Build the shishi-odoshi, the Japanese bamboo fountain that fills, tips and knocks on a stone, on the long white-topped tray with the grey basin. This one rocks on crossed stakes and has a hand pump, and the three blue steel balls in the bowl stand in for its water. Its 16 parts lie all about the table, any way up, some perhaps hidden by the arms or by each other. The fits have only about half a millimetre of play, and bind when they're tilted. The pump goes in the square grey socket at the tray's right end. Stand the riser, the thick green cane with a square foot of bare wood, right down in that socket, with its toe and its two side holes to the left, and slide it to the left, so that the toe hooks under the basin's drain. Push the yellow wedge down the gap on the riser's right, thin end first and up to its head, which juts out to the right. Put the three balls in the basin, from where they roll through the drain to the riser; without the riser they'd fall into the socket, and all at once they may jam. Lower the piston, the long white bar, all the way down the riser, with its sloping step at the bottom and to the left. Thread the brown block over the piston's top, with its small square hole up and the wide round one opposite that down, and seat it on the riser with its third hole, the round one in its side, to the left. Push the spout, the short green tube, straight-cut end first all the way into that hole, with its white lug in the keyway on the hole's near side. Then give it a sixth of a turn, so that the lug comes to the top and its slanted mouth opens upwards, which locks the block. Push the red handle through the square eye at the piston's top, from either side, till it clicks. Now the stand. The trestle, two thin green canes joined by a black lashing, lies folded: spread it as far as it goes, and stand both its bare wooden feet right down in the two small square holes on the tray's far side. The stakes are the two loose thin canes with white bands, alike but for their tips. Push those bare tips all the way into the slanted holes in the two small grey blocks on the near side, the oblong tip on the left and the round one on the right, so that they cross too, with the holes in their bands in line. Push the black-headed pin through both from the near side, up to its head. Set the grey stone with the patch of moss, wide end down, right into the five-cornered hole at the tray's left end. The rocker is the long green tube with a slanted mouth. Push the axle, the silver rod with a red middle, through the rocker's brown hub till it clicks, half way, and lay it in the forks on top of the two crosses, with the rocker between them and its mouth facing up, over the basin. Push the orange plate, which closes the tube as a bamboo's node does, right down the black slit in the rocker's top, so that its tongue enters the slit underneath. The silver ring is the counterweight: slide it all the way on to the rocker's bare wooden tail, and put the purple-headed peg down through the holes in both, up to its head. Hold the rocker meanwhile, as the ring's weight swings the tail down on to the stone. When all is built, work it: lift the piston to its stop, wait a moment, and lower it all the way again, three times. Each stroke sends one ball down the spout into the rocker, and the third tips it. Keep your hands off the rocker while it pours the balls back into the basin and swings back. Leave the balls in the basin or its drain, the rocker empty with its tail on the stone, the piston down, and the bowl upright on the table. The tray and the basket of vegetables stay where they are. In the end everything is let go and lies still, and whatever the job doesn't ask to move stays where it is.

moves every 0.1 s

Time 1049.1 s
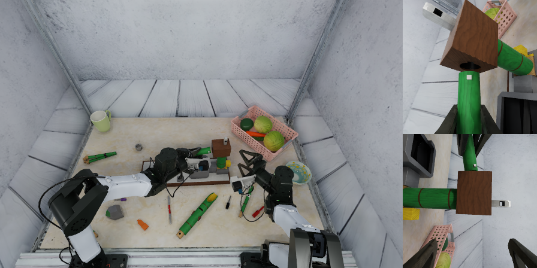C550 R537672364437510577493401508083 L500677375566526570520584450026

L507497500
L508495501
L506493502
L505492503
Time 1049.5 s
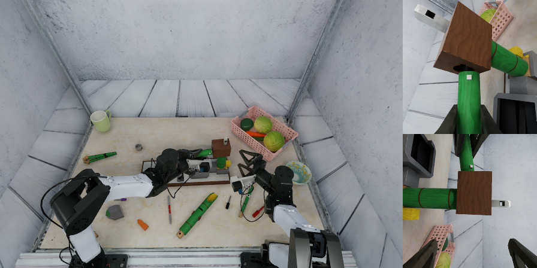C550 R537672364437510577493401508083 L501678374566527570519584449026

L504492503
L504493504
L505495504
L505496504
L505494503502500500490
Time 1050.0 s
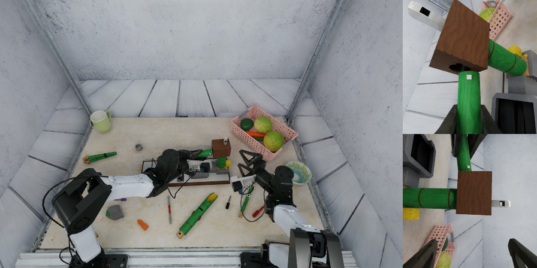C550 R537672364437510577493401508083 L501679374566528569519584449026

L505491503
L505489503502500502490
L505489504502500503490
L505489504501500504490
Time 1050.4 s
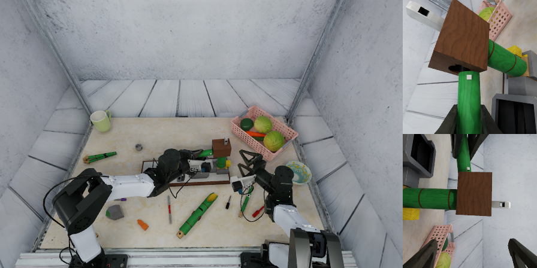C550 R537672364437510577493401508083 L502679375566529570518584449026

L505489503501501504490
L504489502502501503490
L505489501502501502490
L505488500502502501490
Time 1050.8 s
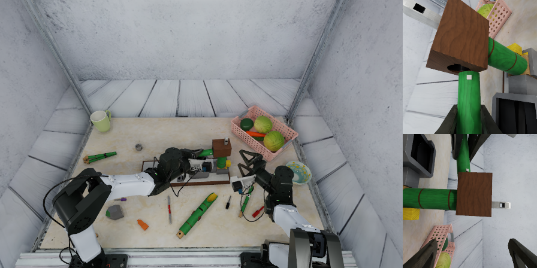C550 R537672364437510577493401508083 L502679375564531570516584448026

L505486500502502501490
L505486499503502500490
L506485499503502500490
L506485499503502500490
L506485499503502500490
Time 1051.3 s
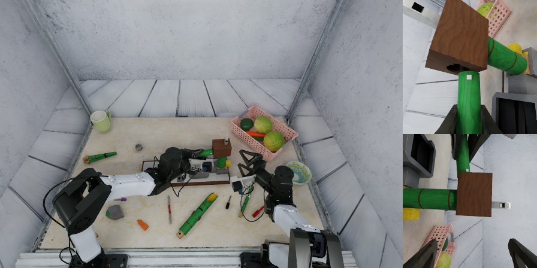C550 R537672364437510577493401508083 L502680375564531570516584448026

L506485499503503500490
L506485499503503500490
L506485499503503500490
L505485499502502499490
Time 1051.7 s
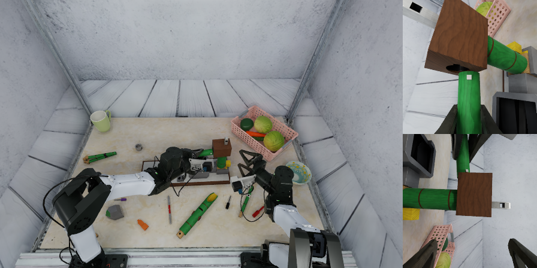C550 R537672364437510577493401508083 L502680375563532570514584448026

L505486499502502498490
L505486499502502497490
L505486499503502497490
L505487499503502496490
